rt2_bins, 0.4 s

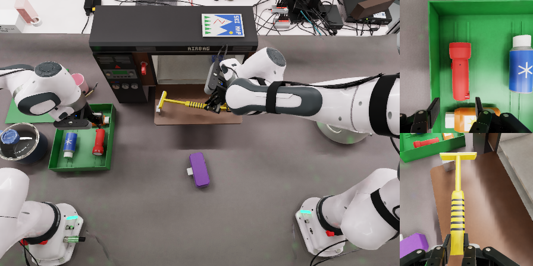R 403 -69 233, 6 48 -88, 97 -24 -7, 22. L 376 416 111, -8 -1 -100, -2 100 -1, 54. Camera -57 0 1049, 39 -4 -92, -3 -100 3

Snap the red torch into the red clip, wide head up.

0 112 134 136 119 131 70 246 128 128 128 128 128 128 99
